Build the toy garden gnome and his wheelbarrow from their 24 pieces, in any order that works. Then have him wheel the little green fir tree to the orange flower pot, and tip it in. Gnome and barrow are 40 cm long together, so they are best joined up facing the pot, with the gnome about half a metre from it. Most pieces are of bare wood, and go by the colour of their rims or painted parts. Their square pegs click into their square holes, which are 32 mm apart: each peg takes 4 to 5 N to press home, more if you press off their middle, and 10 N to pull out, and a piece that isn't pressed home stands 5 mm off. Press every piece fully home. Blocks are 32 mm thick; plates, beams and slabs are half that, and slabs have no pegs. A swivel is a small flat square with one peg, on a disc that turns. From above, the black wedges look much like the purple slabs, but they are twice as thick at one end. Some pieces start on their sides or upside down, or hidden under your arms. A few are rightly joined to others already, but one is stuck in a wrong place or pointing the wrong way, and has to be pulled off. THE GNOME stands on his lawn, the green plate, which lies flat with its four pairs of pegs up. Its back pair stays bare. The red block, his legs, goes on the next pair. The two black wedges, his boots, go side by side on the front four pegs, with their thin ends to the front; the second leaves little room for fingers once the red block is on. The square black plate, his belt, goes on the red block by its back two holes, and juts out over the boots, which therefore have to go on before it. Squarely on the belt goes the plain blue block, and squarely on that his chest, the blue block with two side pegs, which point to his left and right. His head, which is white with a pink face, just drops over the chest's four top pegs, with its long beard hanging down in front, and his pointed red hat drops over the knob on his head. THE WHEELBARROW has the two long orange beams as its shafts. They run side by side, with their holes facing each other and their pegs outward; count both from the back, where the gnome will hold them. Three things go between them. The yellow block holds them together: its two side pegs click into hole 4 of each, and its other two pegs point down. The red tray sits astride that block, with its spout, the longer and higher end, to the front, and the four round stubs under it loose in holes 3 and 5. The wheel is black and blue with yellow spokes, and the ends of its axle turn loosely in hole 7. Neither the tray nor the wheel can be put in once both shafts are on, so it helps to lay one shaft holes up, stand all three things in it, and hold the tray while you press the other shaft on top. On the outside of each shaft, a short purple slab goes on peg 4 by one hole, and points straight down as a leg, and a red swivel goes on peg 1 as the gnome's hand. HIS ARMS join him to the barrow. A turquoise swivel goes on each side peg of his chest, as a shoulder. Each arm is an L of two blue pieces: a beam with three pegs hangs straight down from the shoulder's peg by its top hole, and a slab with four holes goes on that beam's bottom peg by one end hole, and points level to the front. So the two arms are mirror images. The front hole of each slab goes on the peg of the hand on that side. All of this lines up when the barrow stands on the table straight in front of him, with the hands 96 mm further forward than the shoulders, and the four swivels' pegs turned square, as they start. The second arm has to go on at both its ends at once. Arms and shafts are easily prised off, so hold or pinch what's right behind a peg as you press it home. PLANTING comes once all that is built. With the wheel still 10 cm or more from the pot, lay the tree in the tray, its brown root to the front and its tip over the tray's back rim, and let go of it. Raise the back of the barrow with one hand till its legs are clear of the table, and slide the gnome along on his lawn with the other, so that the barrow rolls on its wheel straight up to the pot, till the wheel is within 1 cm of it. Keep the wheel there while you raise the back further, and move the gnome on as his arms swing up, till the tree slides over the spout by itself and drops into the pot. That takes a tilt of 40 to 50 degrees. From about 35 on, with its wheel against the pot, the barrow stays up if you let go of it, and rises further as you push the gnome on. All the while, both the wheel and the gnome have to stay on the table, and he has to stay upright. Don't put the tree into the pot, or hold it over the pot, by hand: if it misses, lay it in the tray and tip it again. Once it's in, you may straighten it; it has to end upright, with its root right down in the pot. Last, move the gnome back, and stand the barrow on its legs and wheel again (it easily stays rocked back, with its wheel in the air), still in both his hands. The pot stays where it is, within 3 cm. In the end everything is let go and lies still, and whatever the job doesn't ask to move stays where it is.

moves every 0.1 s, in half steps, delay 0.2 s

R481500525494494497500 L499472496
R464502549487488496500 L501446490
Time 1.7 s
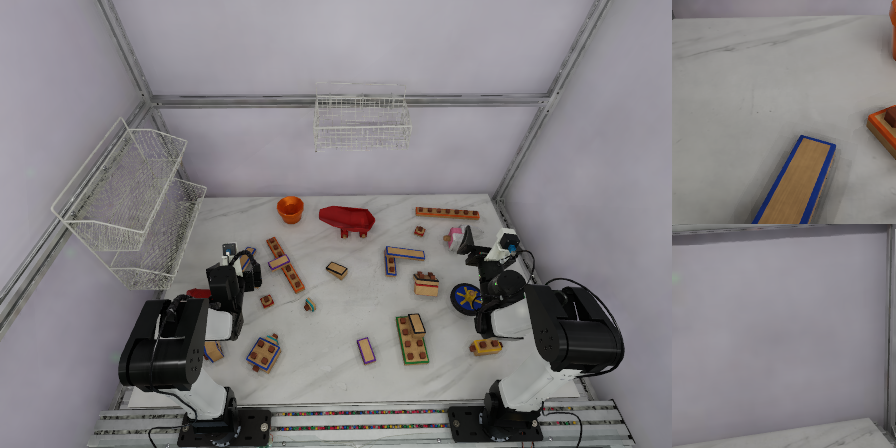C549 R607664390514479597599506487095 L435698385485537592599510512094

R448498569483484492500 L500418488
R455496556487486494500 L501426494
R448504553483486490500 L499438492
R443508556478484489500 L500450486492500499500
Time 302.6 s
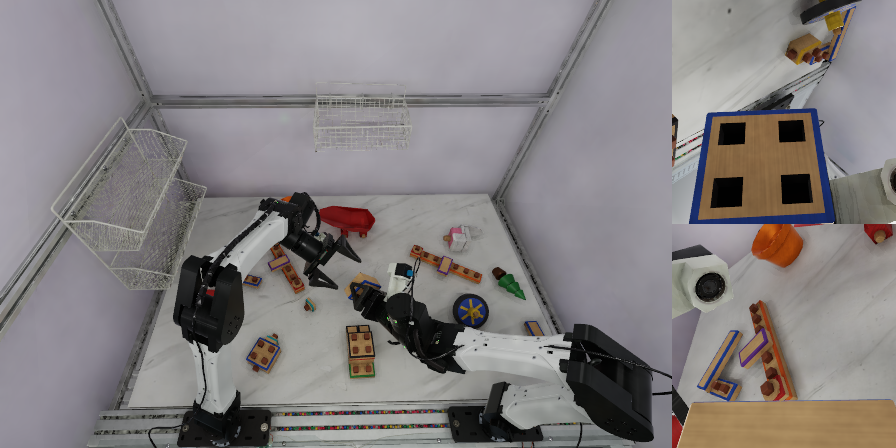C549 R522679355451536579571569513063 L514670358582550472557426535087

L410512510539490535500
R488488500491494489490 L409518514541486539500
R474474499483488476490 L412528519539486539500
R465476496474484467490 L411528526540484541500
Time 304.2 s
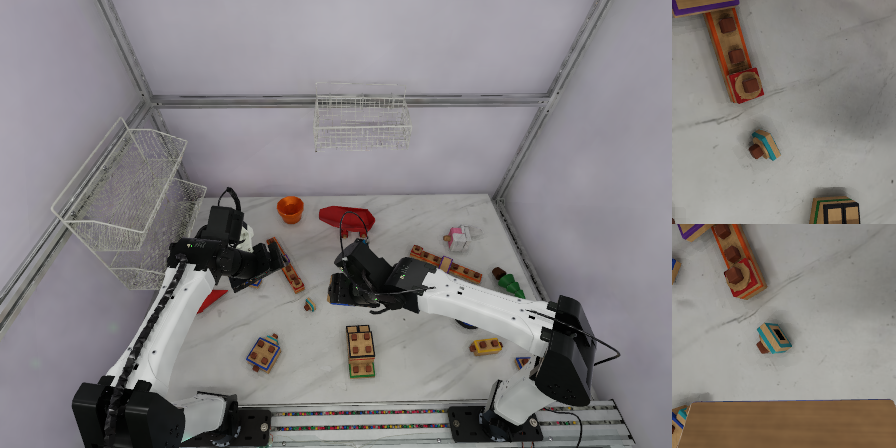C549 R511677349463585539593536509063 L467666358535583543587454519087

R553540427444490459490 L389482518535460540500
R559538422442490459490 L416488519526470531500
R560534418442492459490 L443492524517480522500
R562534417442494459490 L465498527510488517500
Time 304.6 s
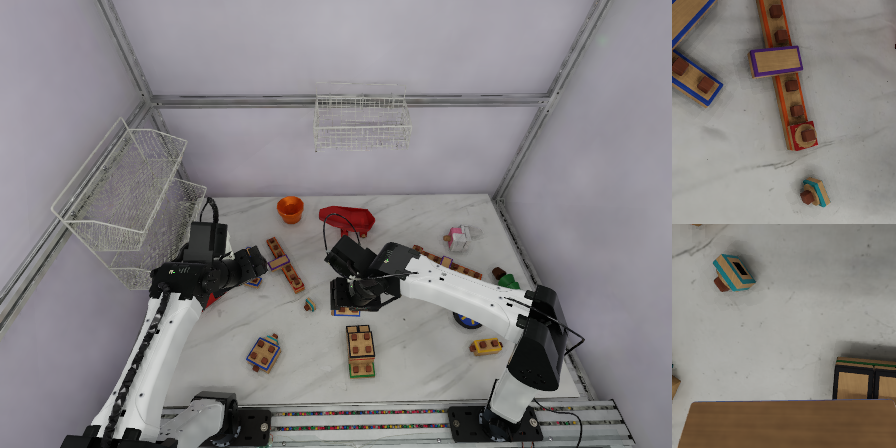C549 R513680342476595517597523509063 L454664357515579560589463526087

R564534415440496459490 L473504524506492513500
R556526432453498468490 L477506521504492512500
R551528441460498471490 L478506521503494510500
R546526448467500476490 L478506521503494510500
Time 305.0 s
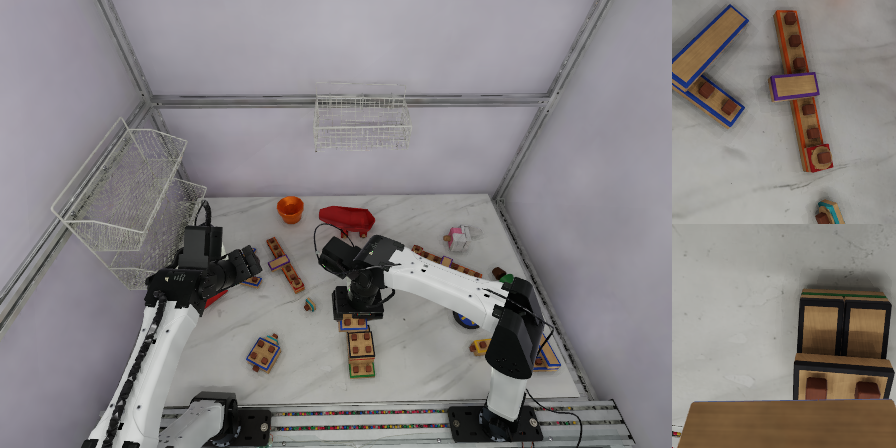C549 R517685335489599495599511508063 L451663357510577564589465528087

R539524455471500480490 L480506521503494510500
R535526461475500481490 L480506521503494510500
R536530467480502482490 L480506521503494510500
R536532469482502482490 L480506521503494510500
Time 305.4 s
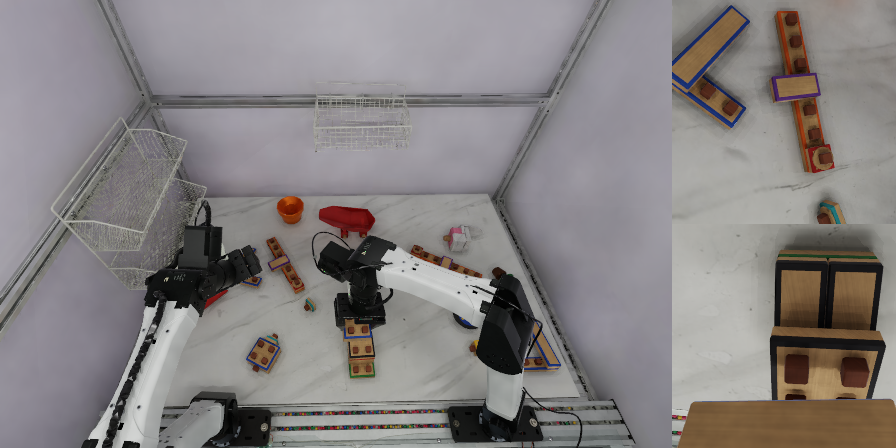C549 R519687331494599486599507508063 L451663357509577564590466528087

R536534469482502482490 L480506521503494510500
R531534472482502484490 L480506521503494510500
R529534474484502484490 L482506518503494508500
R531534474484502484490 L487504512503496506500
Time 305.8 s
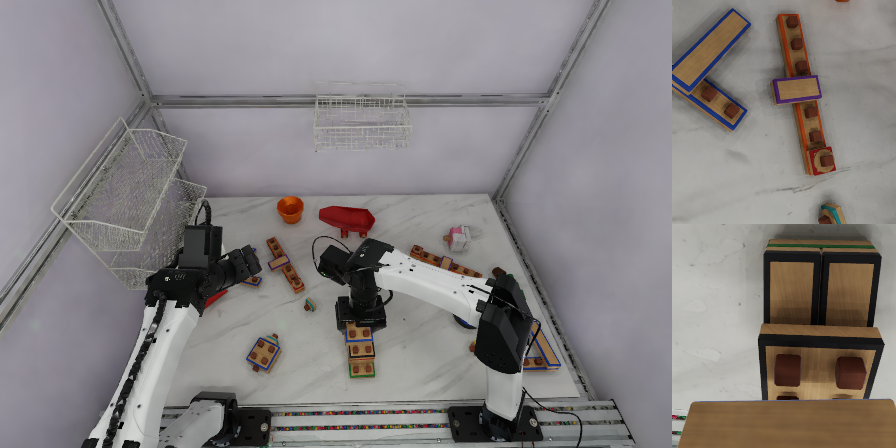C549 R520690330496598483600505508063 L450663358508576564590467528087

R531526474484502486490 L493502507
R529520476486502486490 L496500502
R529516476486502486490
R529514476486502486490
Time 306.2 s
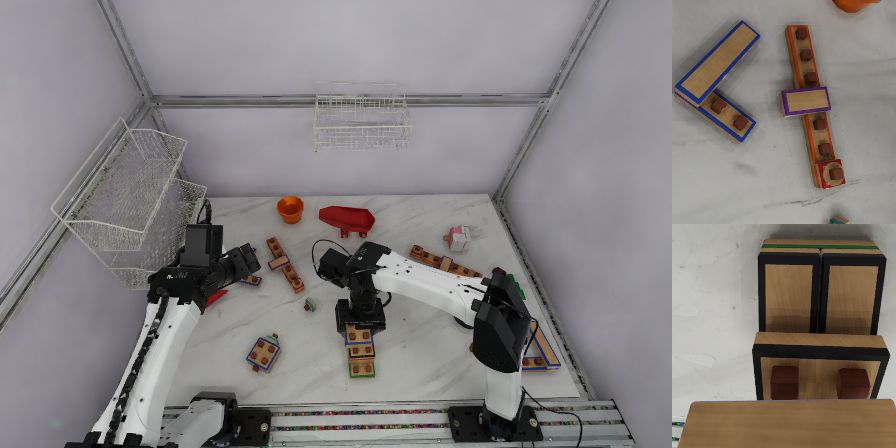C549 R520692329497598482600504508063 L449663360505576565590469529087

R529514476486502486490
R529514476486502486490
R529514476486502486490
R529514476486502486490
R529514478486502486490
R526508481491500489490
R517502488493500493490
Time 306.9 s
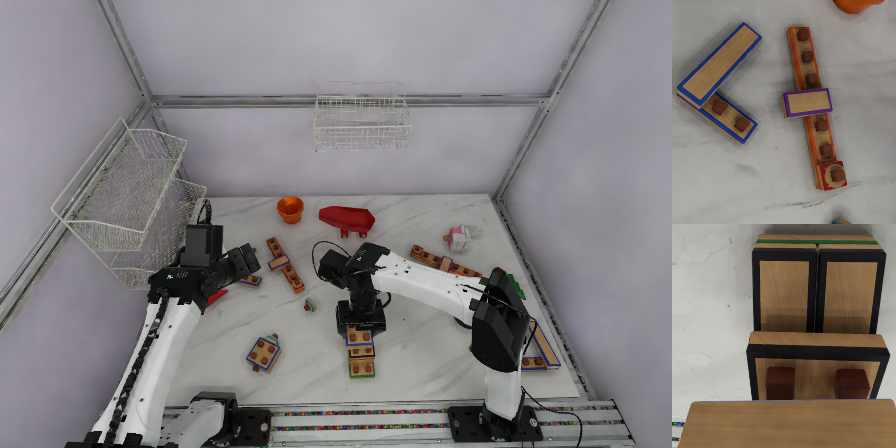C549 R521694328499598479600503508063 L449663360505576565590469530087

R511498491
R509498493
R507498495
R507498495
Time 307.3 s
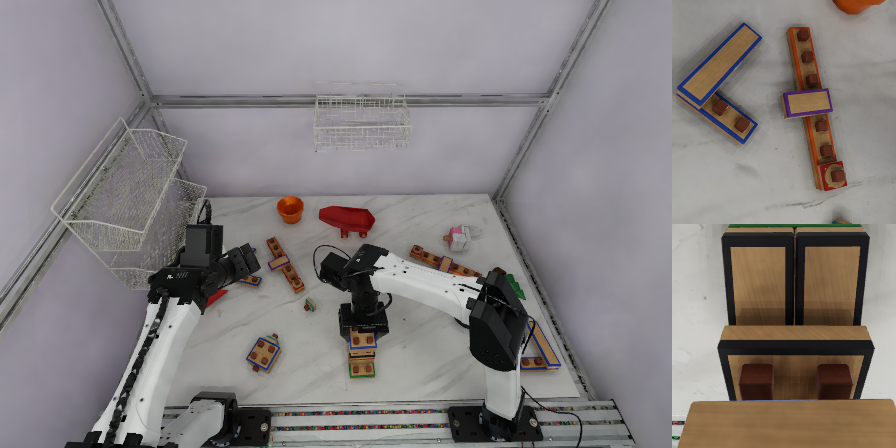C549 R522695327502597477600500507063 L449663360505576565590469530087

R507498495
R507498495
R507498495
R507498495
R505498495
R503498496
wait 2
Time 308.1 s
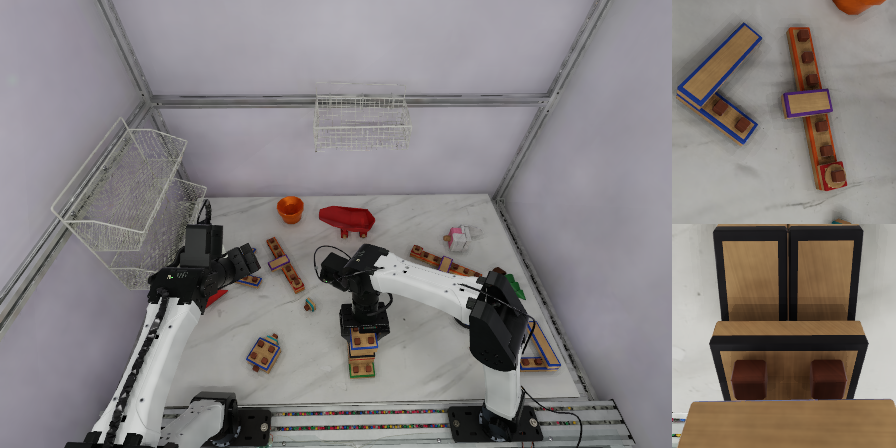C549 R523694327502597476600499508063 L449663360505576565590469530087

hold
R500504500
R498510500
R496516502
R496522502
R495520505
R493514505
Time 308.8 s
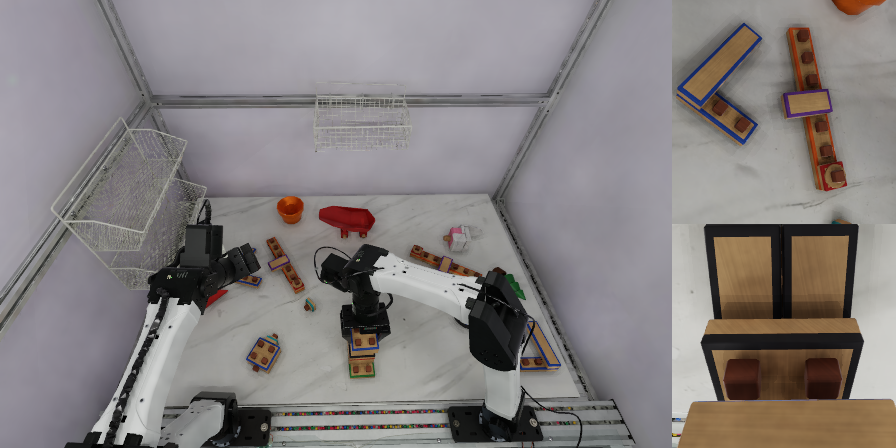C549 R524695326504597475600498508063 L449663360505576565590469530087

R493508505
R493506505
R495506505
R495504505
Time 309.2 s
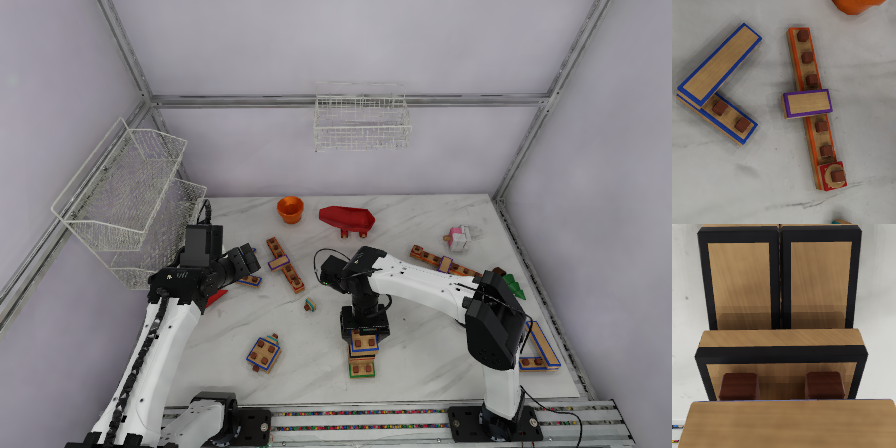C549 R524697326504597475600498508063 L449663360505576565590469530087

R494504503
R494506503
R494506503
R495504505
R495504505
R495504505
R494504503
R494504503
R494504503
R496504502
R496504502
R496504502
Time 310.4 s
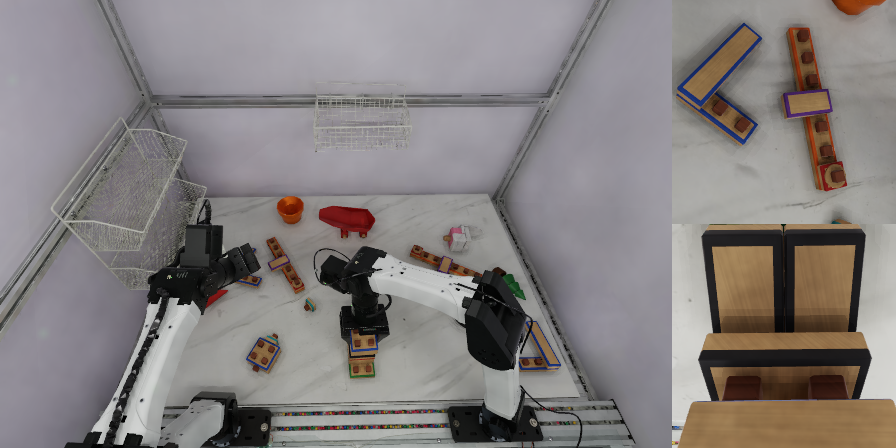C549 R523697326503597475600498508063 L449663360505576565590469530087

R496504502
R496504502
R498504502
hold
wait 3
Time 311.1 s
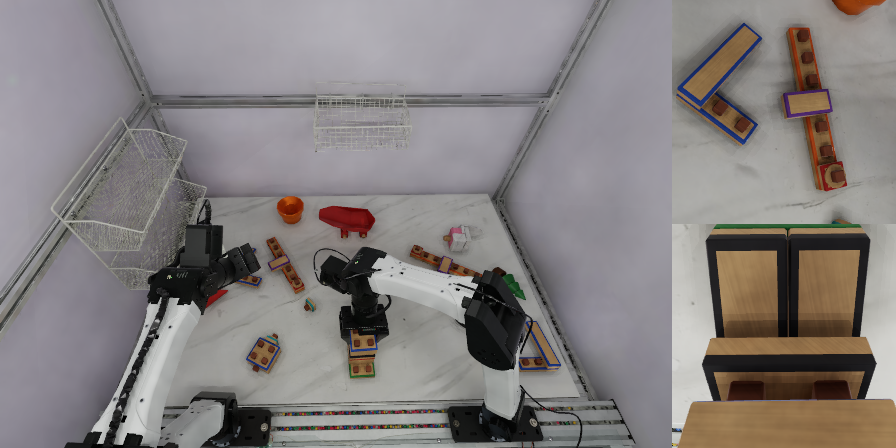C549 R523697327503597475600499508063 L449663360505576565590469530087

R500504500
R500508500
R500508500
R498504500
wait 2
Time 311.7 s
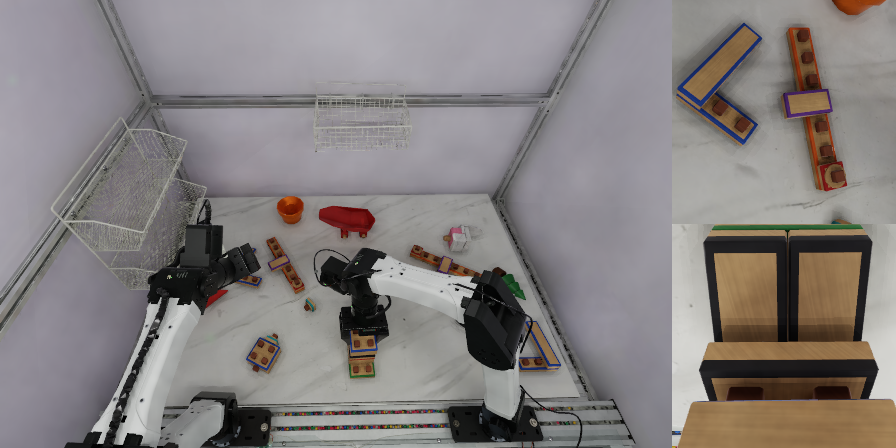C549 R523698327503597475600499508063 L449663360505576565590469530087

R500506502
R500508502
R502510502
R502510504
R502506504
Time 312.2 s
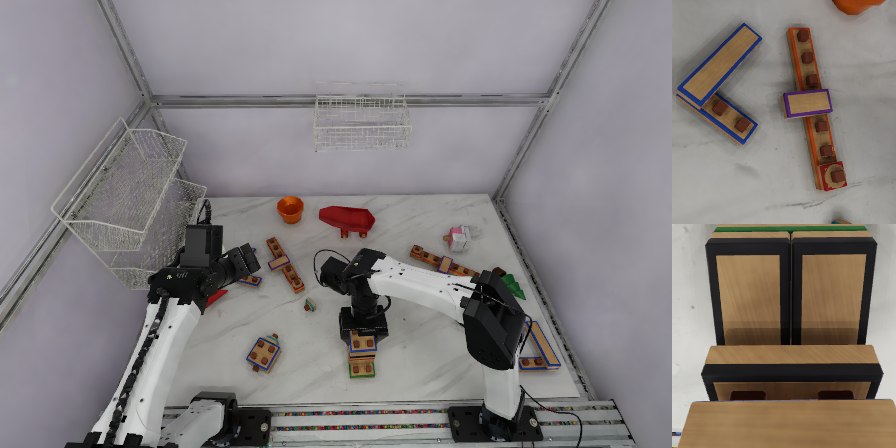C549 R523699327502597475600499508063 L449663360505576565590469530087

R502502504
R502502504
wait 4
R505520505503500494490
R509538507503500492490
R513550508504500487490
R515562510504498485490
R520568512506498483490
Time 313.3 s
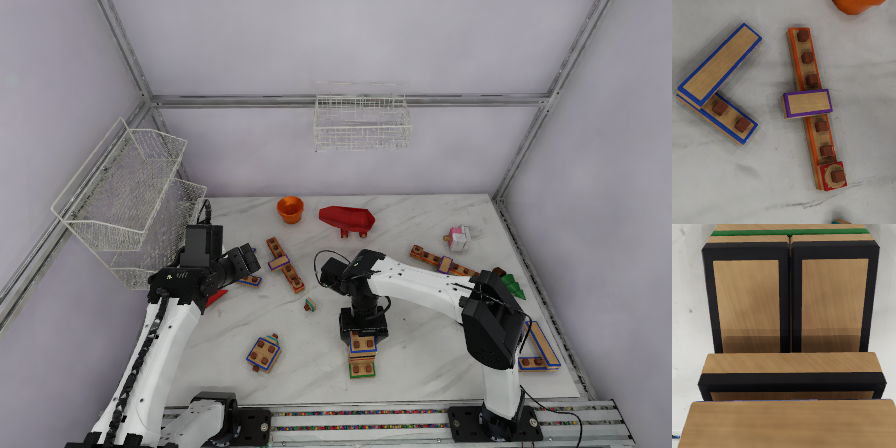C549 R523700326502597475600500507063 L449663360505576565590469530087

R520566512506498483490
R522570513506498481490
R522572513505498479490
R524578513505498479490
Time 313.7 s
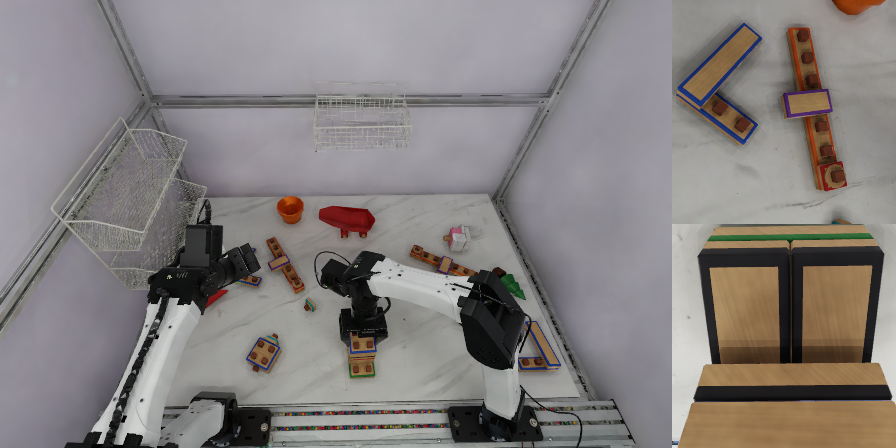C549 R523701327502597475600500507063 L449663360505576565590469530087

R526582515507498477490
R526588515507498477490
R526592517507498477490
R526592517507498477490
R526592517507498477490
R524590517507498477490
R524588517507498477490
R524588517509498477490
R525586519509498479490
R525586519509498479490
R524588517509498477490
R524588517507498477490
R520566514506498483490 L513522488491510505500
R513542508505498489490 L523544477481522510500
R506524503501500494490 L532564464474530515500
R502506500500500498490 L535574455468536518500
R504508498500500498526 L532576452466538518500
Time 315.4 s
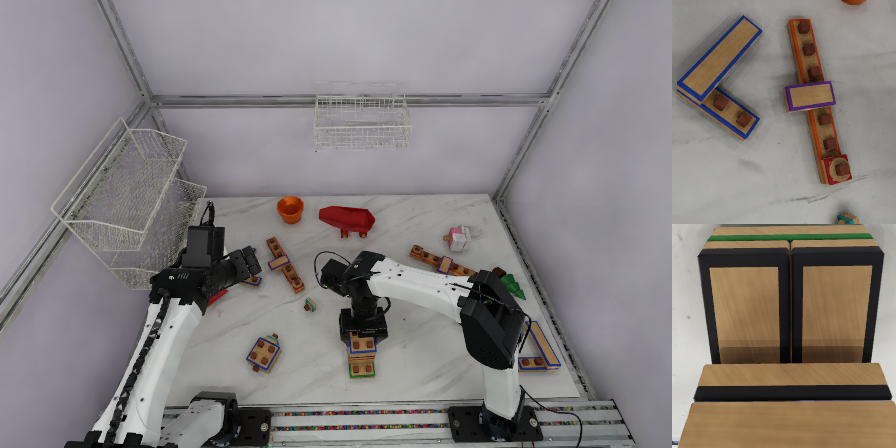C549 R523701327502597475600500507063 L450667358506579562593473525087

R504510499500500498526 L528574448464538521500
R502510500500500498522 L525572444464538519500
L525570440464540519500
L520568437464540519500
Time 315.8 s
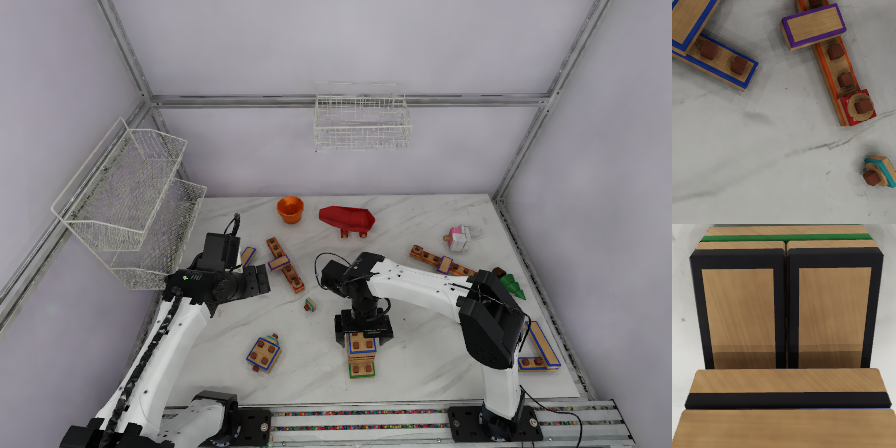C549 R523702326503597474600499507087 L455676352509586550598483512087

L520564435464540519500
R497484504 L516562433464540519500
R497470508 L513560430464540517500
R498440512 L507554431466538516500
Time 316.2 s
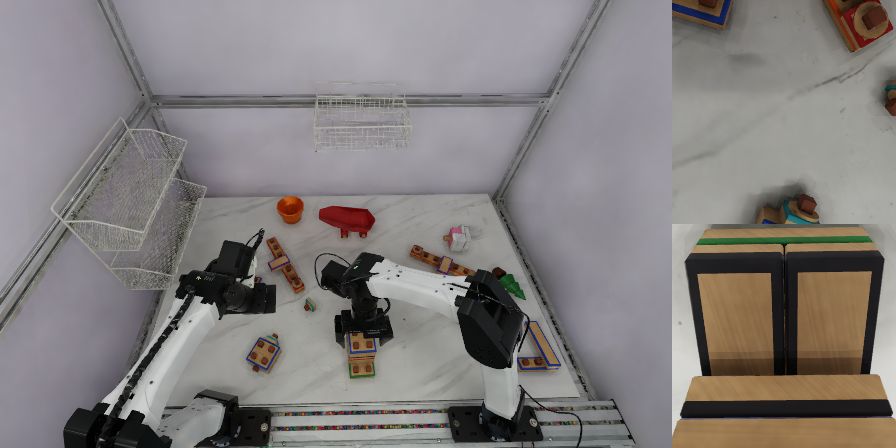C549 R523702326503597474600499507087 L458685344510593535600491495087

R500416514 L505548431468538516500
R505420509 L505538443472530514500
R512448500 L502538439470532514500
R517476492497500492500 L500536437470532514500
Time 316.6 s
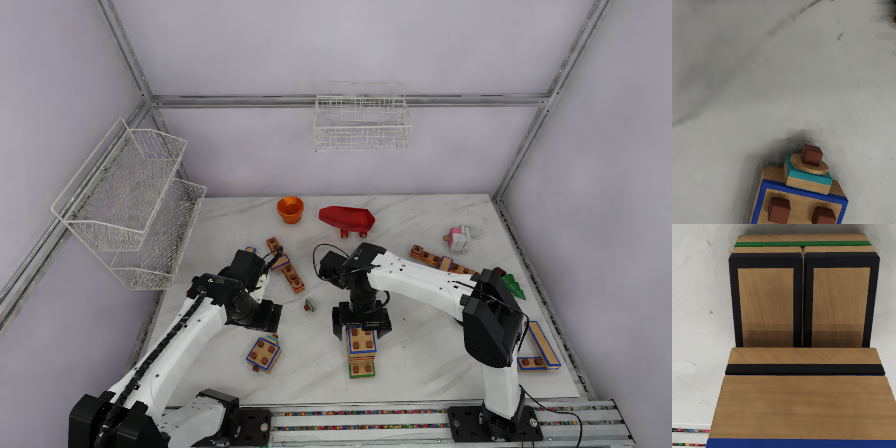C549 R521695329500597476600502507087 L460691336508597521597496478087

R517488492497500492500 L497532442473526512500
R509490495 L495530448475522509500
R508490497 L494530454477520509500
R506490499 L496530456479518509500
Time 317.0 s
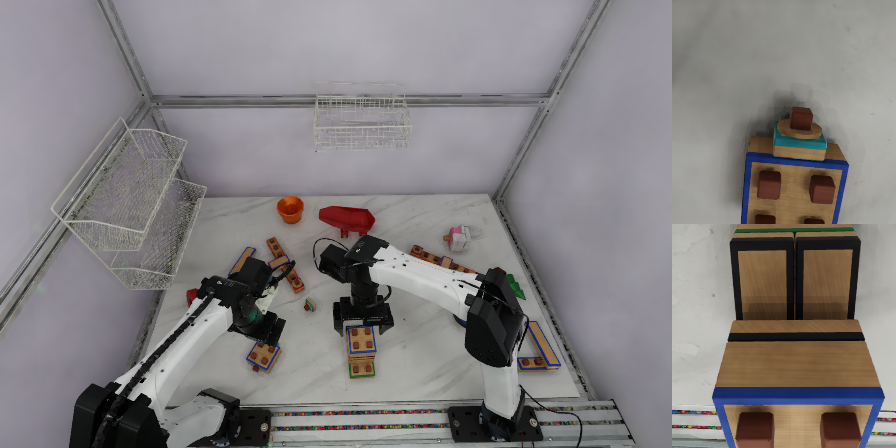C549 R522691329502597475600500507087 L461696330506599512594498465087

R504490499 L497524462481516507500
R504490499 L498522468485510506500
R504490499 L497522474487508506500
R504490499 L497524476487506506500
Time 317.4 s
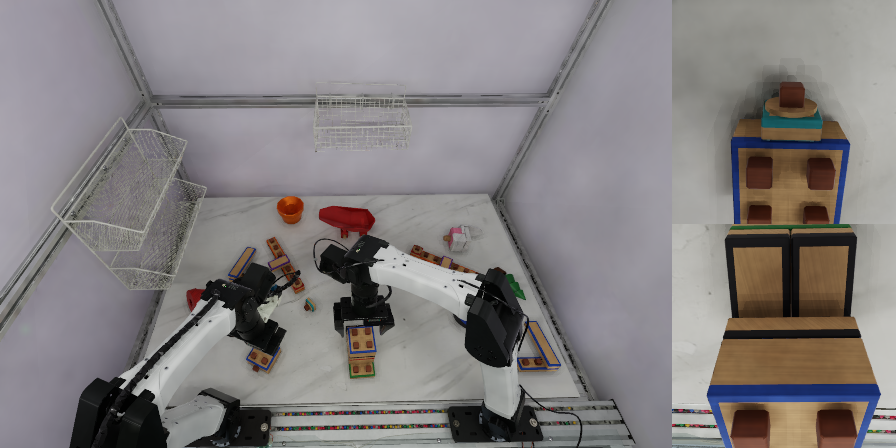C549 R523691329502597475600500507087 L461699327504600506591498458087

R504490499 L497524480488506504500
R504492499 L498524482488506504500
R504492499 L498518484490504503500
R502492500 L498512486490504503500
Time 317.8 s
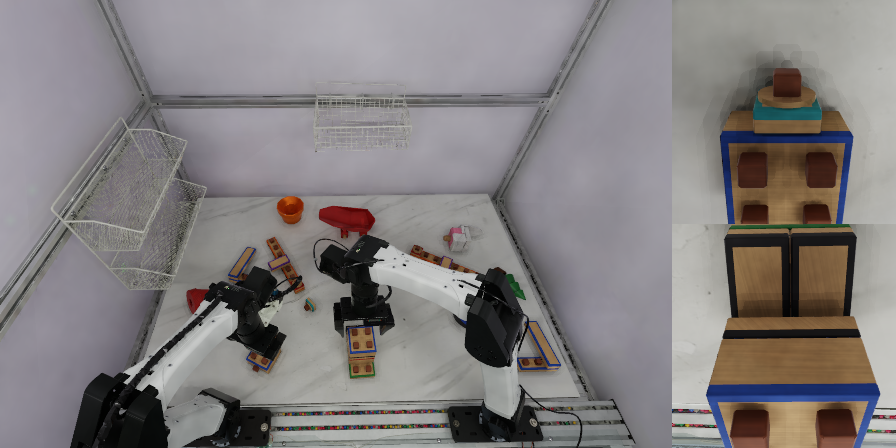C549 R523691329502597474600500507087 L460702325503600503590498456087

R502492500 L500508486492502503500
R500492500 L498506486492502503500
R500492500 L498506484492502503500
R500492500 L498506484490502503500
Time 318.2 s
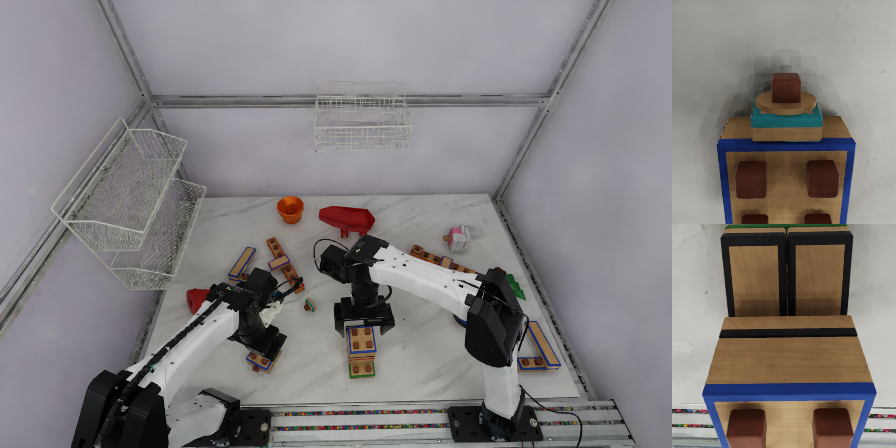C549 R523691329503597474600499507087 L461703325503600503589498455087

R500492500 L498506484490502503500
R500492500 L498506484490502503500
R500492500 L498506484492502503500
R500494500 L498506484492502503500
L498506484492502503500
L496504484492500503500
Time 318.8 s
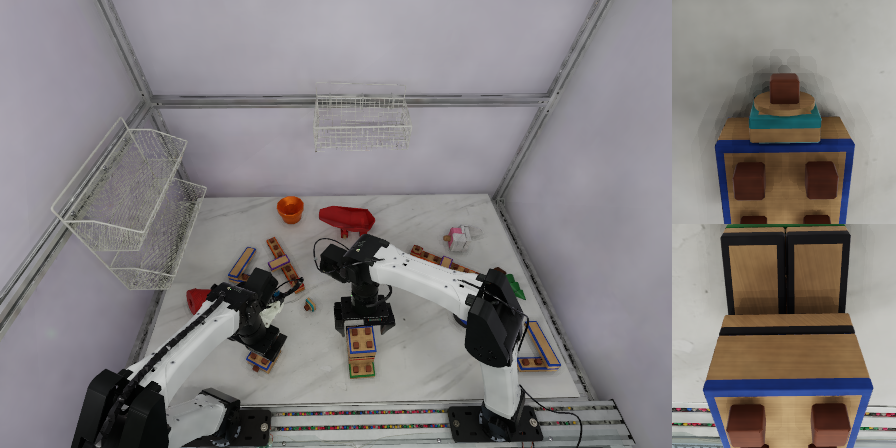C549 R523690329503597475600499507087 L461703325503600502589498455087

L496504486492500503500
L496504486492500503500
L496504486492500503500
L496504486492500503500
L496504486492500503500
L496504486494500503500
L498502488
L499500492
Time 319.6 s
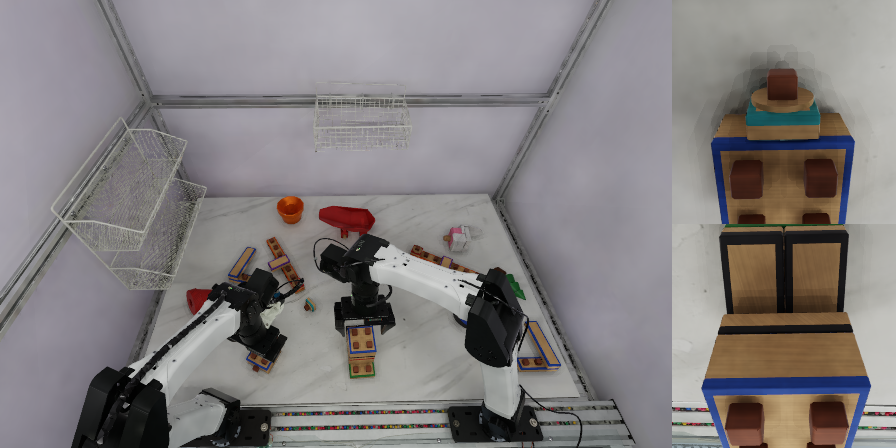C549 R523690329503597475600499507087 L461703324503600501589498455087

L497500494
L498500496
L498500496
hold
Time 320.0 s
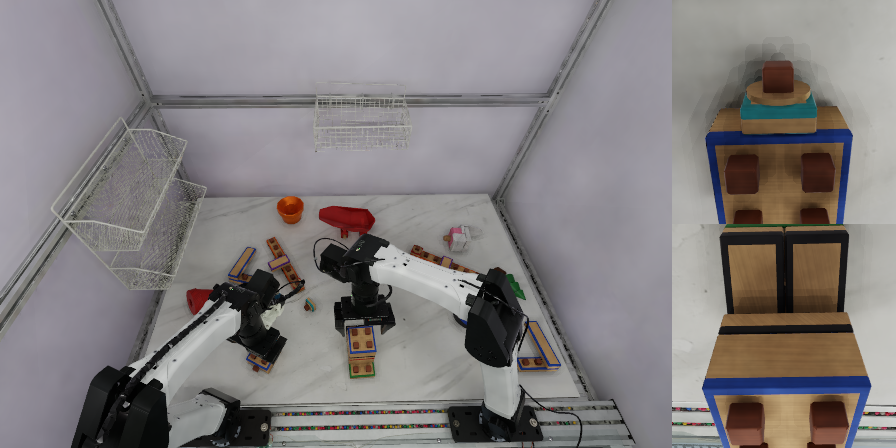C549 R523690329503597475600499507087 L460704324502600500589498454087

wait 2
L498522498
L498540502
L501544506500496500500
L504540516
L507532521508498497500
L507528519508498497500
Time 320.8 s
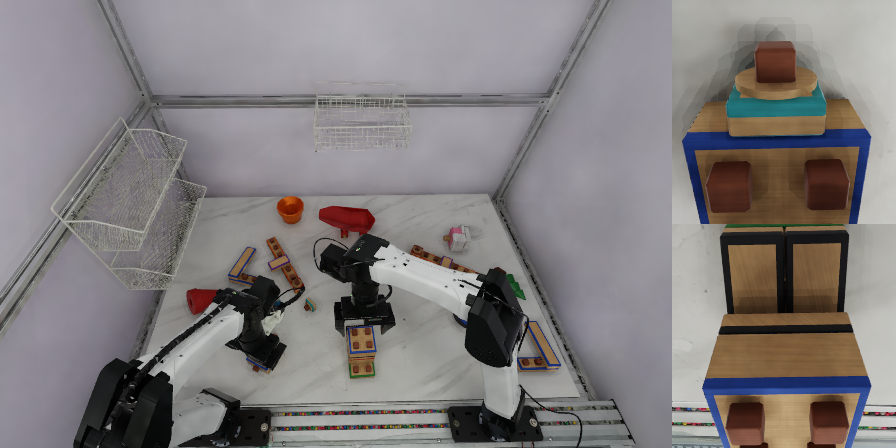C549 R523690329503597475600499507087 L460709321500600496589498454087

L506524517508498497500
L506516517506498497500
L506514515506498497500
L506514513
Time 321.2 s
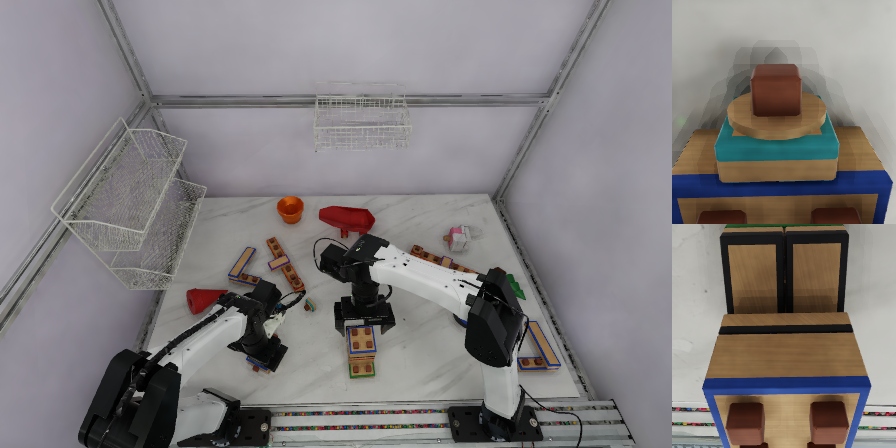C549 R523690329503597475600499507087 L460714322501600497589498455087

L504518512
L503520510
L503514510
L504508512
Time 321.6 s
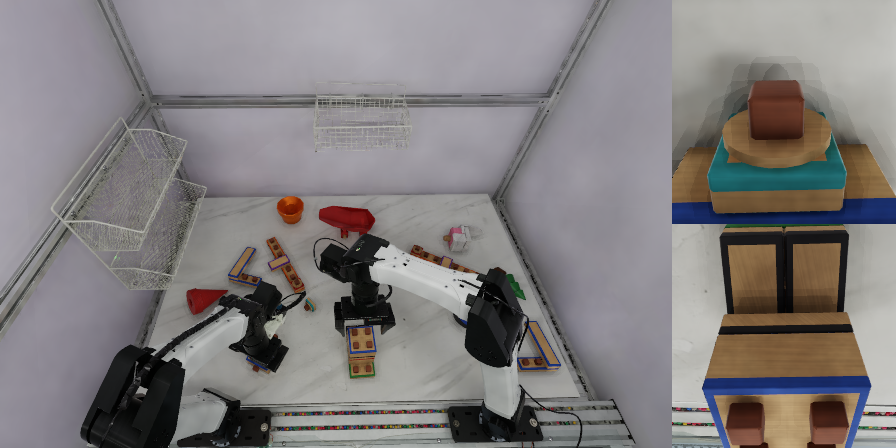C549 R523690329503597475600499507087 L460716322501600497589498455087

L504502512
L503502510
L503502508
L503502508
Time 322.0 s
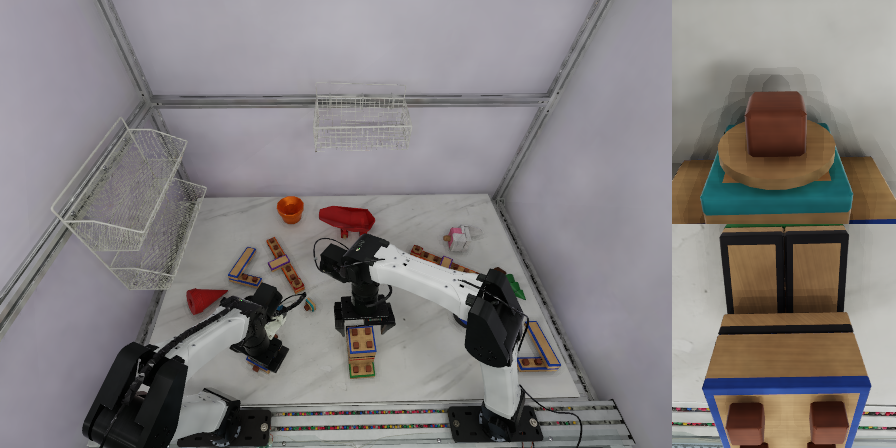C549 R523690329503597475600499507087 L460717323501600498589498455087

L503502508
L503502508
L503502508
L503500506
L501500504
hold
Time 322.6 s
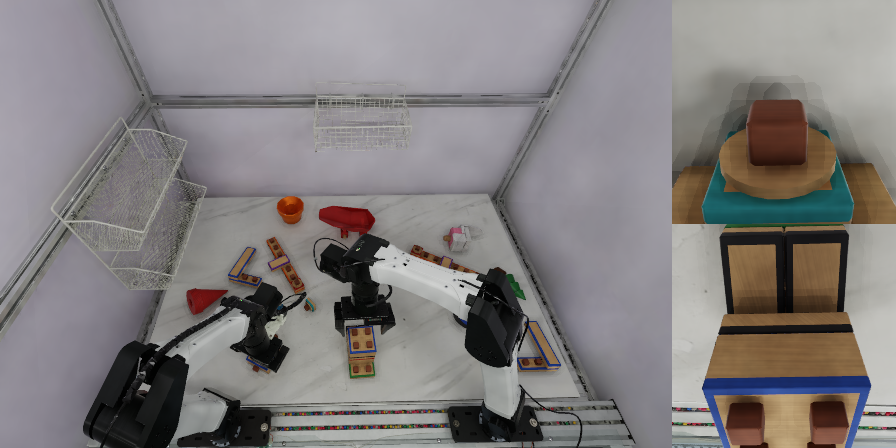C549 R523690329503597475600499507087 L460717323502600498589498455087

hold
hold
L500500502
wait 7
L500500500500500500460
L500500500500500500460
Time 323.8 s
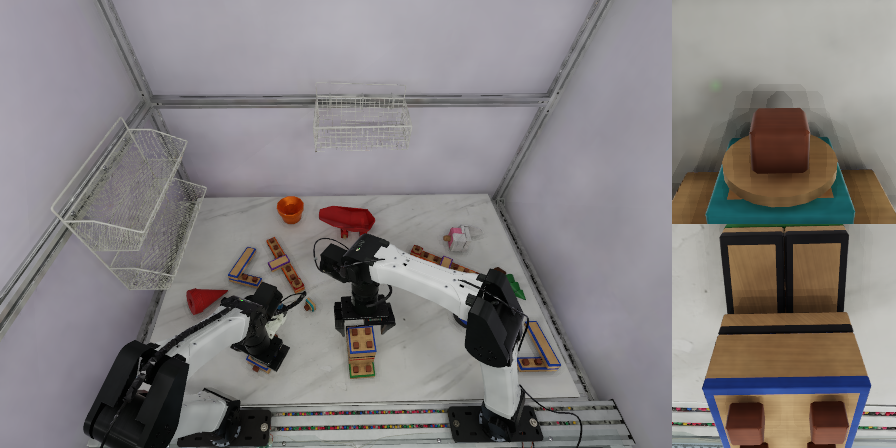C549 R523690329503597475600499507087 L460717324502600499589498455087

L500500500500500500460
L500498502500500500460
L500498500500500500460
L500498502500500500460
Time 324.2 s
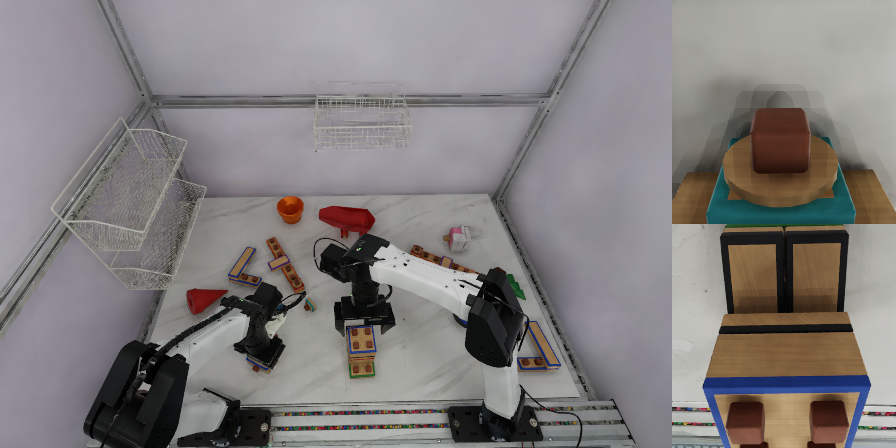C549 R523690329503597475600499507087 L460717324502600499589498455063

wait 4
R515486524505508505500 L500490502
R530474547511514511500 L500480502
R540466559516520512500 L502472502
R549468564520520512500 L507450505502504500490
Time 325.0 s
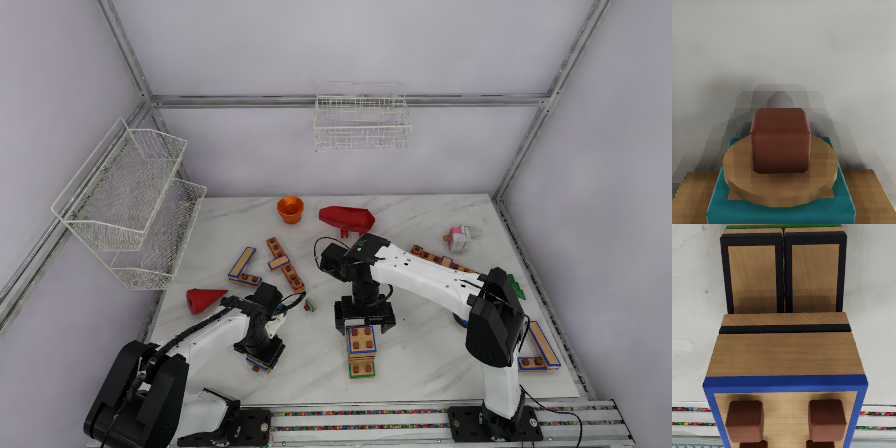C549 R524689330501597476600500505087 L460717323502600499589498455063

R548476560519520510500 L511432507502508500490
R546484557517518510500 L515422506502510500490
R548484556517518510500 L527422509500518500490
R550482556519518510500 L537424507498526500490
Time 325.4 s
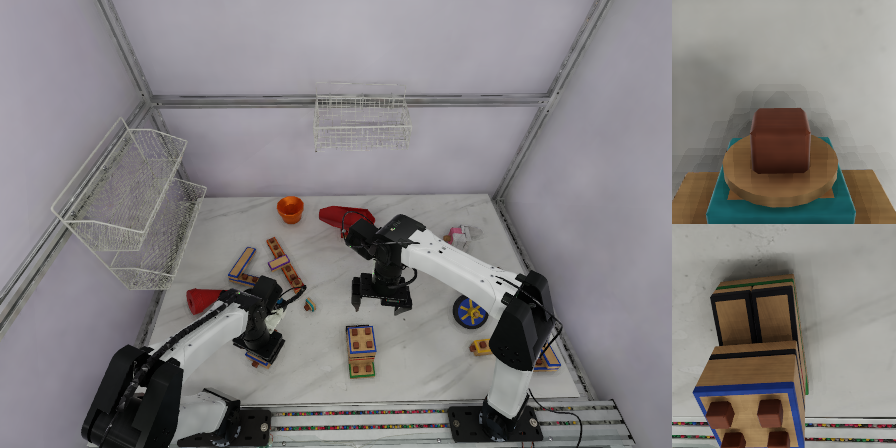C549 R532681340492599486599507492087 L461711326502600500589498455063

R549480554521516509500 L544428511496532501490
R553478554523516509500 L550434512494536503490
R555478553523516507500 L554440509494538503490
R553480550521516507500 L551446508494536503490
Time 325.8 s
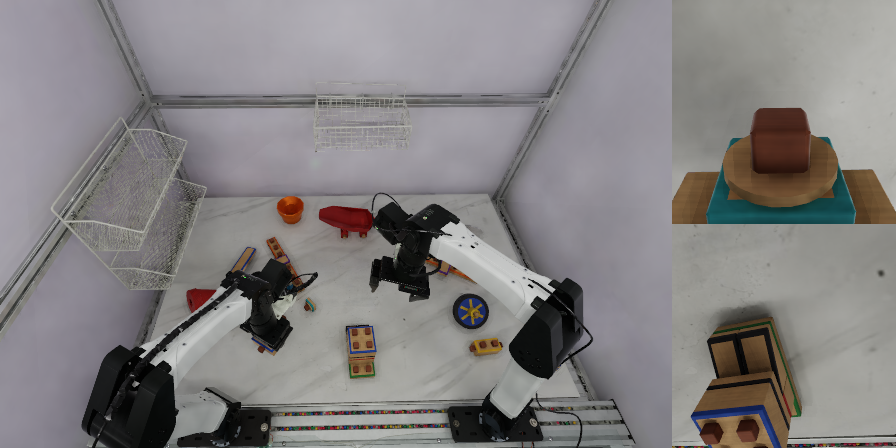C549 R541675348485599497597514480087 L467699330503600501584499445063

R555480549523516505500 L555448505496536502490
R560480547525516505500 L559450504496538502490
R556482543523516505500 L557456501498538502490
R560478541525516503500 L560458498498538500490
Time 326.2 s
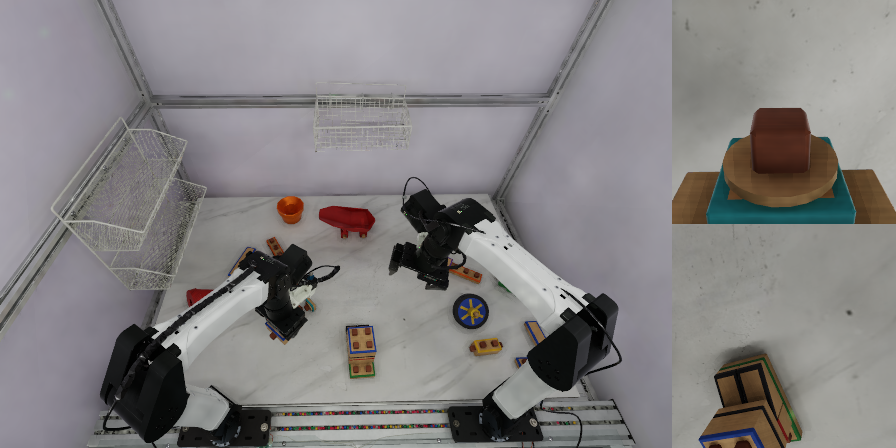C549 R551669354482598510593520470087 L477691333502600500573499431063

R562478540527518503500 L564460496498540500490
R557482537524516501500 L562464496496536502490
R536492532518508500500 L568468493498540502490
R512502527512500498500 L571470487498542502490
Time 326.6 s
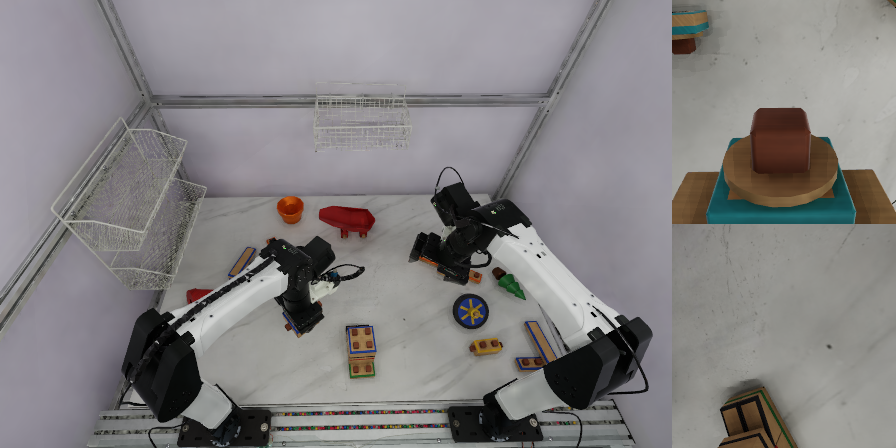C549 R562663358481596523588526461087 L487685335502600500559499419063

R497514523506496499500 L560474484498536500490
R495516521504496499500 L564478482498538500490
R494516519504496499500 L570480477498540500490
R494516519504494499500 L564484478498536500490
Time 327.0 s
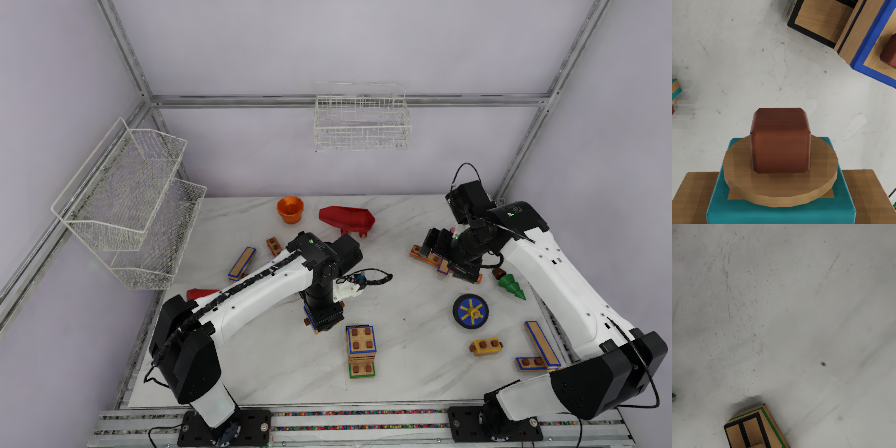C549 R566661359482594528586529459087 L499682335501600499543499410063

R494516519504494499500 L569490471498538500490
R492514517504494499500 L565494469498536500490
R494514517 L563494470498534500490
R494514517 L554502469498532500490
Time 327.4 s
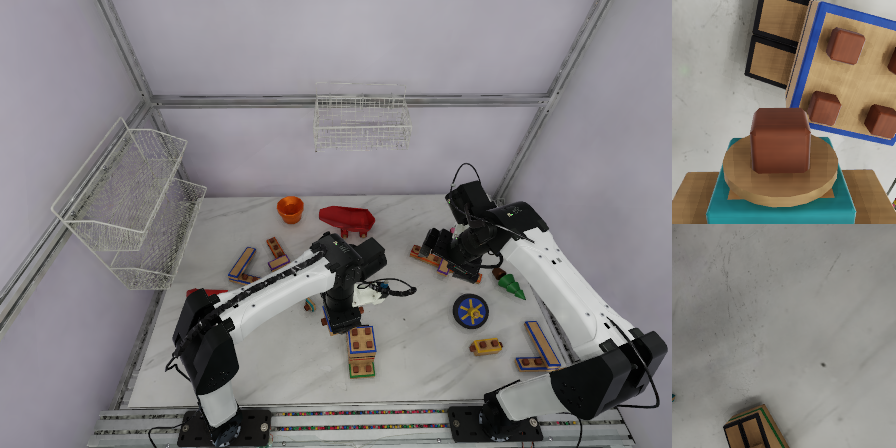C549 R566661359482594528587529459087 L509680333501600499526499404063

R494514517 L543506472498526500490
R492514517 L533508478498522500490
R494514517 L524502485500516498490
R494512515 L521504487499512496490
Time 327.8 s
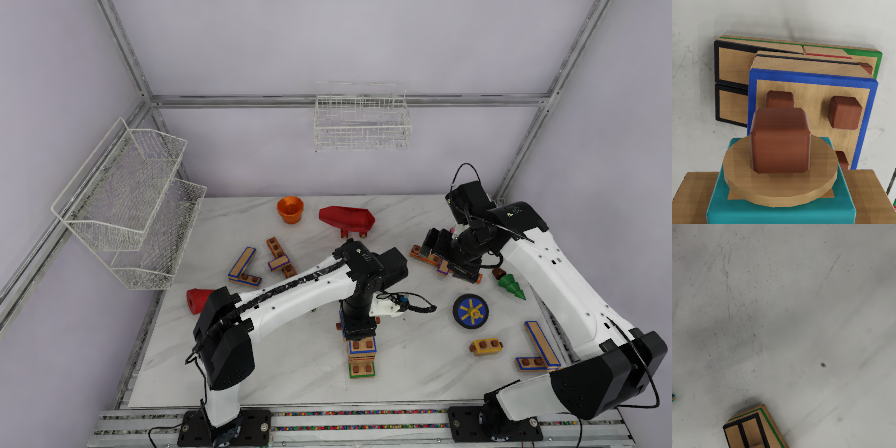C549 R566661359482594528587529460087 L517682329499600498513498401063

R494510515 L519506491501510496490
R496510513 L519512490499510496490
R496510513 L517516488500510498490
R496510513 L515522488498510500490
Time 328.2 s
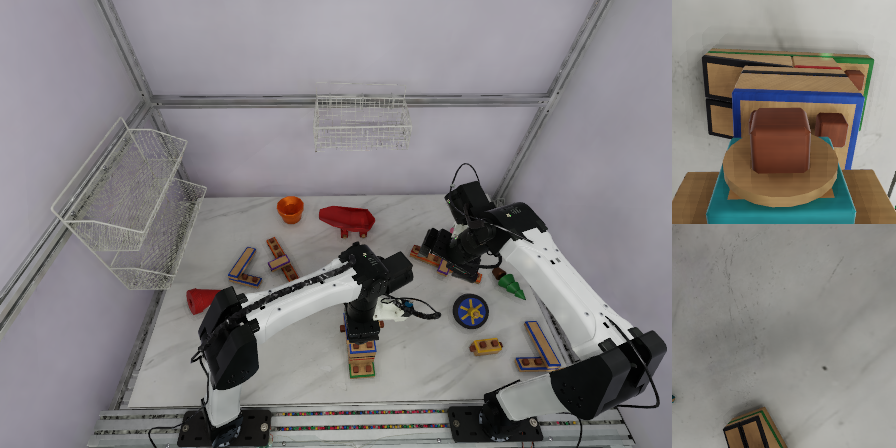C549 R566662360482594529587529460087 L519683328500600498509498400063

R496510513 L515522488498508500490
R496510513 L513520488500508498490
R496510513 L509514489500508498490
R495510511 L509508489500506498490
